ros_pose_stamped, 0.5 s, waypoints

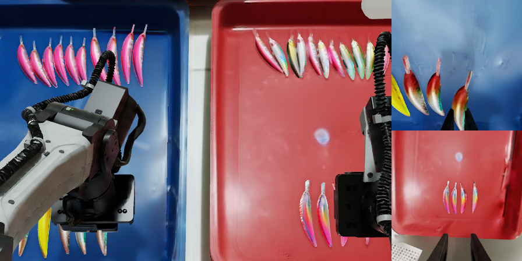R 276 -200 171, 43 -1 -90, 0 -100 1, 27. L 295 130 33, -6 2 -100, 1 -100 -2, 13. Camera 10 3 859, 46 -1 -89, -1 -100 0
right_pose: {position: {x: 0.2758, y: -0.1997, z: 0.1710}, orientation: {x: 0.976, y: 0.000, z: 0.218, w: 0.003}}
right_gripper: {position: 0.0266}
left_pose: {position: {x: 0.2949, y: 0.1297, z: 0.0329}, orientation: {x: -1.000, y: -0.006, z: 0.029, w: 0.009}}
left_gripper: {position: 0.0125}

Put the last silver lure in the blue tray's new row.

right_pose: {position: {x: 0.2758, y: -0.1997, z: 0.1709}, orientation: {x: 0.976, y: 0.000, z: 0.218, w: 0.003}}
right_gripper: {position: 0.0268}
left_pose: {position: {x: 0.3011, y: 0.1289, z: 0.0286}, orientation: {x: -1.000, y: -0.001, z: 0.008, w: 0.001}}
left_gripper: {position: 0.0070}
